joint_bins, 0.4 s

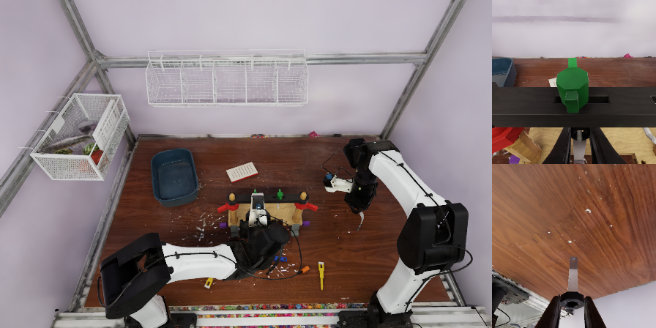R joints 6 101 89 -83 6 -48, 301 -292 139, -10 -13 -99, 81 -59 0, 21. L joints -66 91 46 15 -63 -28, 289 27 166, 97 0 -26, 0 -100 0, 21. Camera -121 63 886, 63 -1 -78, -1 -100 0

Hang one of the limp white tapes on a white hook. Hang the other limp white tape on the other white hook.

128 128 128 128 128 128 22 128 129 128 128 128 128 21
